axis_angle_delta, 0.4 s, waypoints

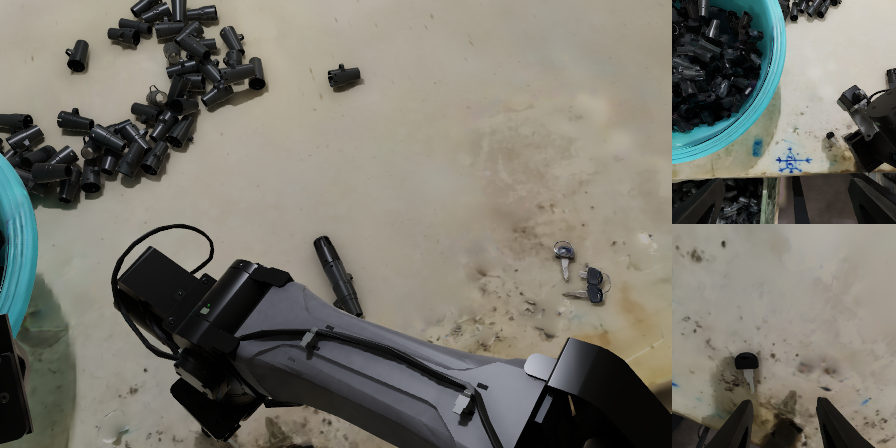R 302 72 62, 12 11 -99, 53 -85 -3, 46. L 283 233 310, 48 1 -88, -1 -100 -2, 92. Camera 107 23 700, 48 -14 -86, -28 -96 0

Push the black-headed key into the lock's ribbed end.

right position: -1.0 4.0 -3.1; rotation: -0.52 0.28 0.81 5.5; gripper: 4.6
left position: 0.0 0.0 0.0
